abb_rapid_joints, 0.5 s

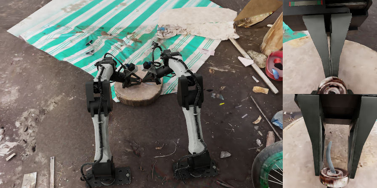R joints 6 145 127 -70 -61 -86, 477 -5 97, -7 87 -49, 100 7 -2, 1. L joints -2 143 119 -64 69 87, 478 25 100, -2 -93 -37, -100 2 1, 30. Camera -128 44 878, 55 -3 -83, -8 -100 -2
T_ROB_R: MoveAbsJ [5.9,145.0,127.5,-70.2,-60.6,-86.3], vmax, fine, tool0;
T_ROB_R: g_MoveTo 1.1;
T_ROB_L: MoveAbsJ [-2.1,143.0,119.0,-63.8,68.5,86.8], vmax, fine, tool0;
T_ROB_L: g_MoveTo 30.5;

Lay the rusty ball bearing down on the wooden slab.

T_ROB_R: MoveAbsJ [6.0,145.3,126.0,-68.4,-60.7,-86.2], vmax, fine, tool0;
T_ROB_R: g_MoveTo 0.0;
T_ROB_L: MoveAbsJ [-2.0,143.5,117.7,-62.4,68.5,87.0], vmax, fine, tool0;
T_ROB_L: g_MoveTo 0.0;
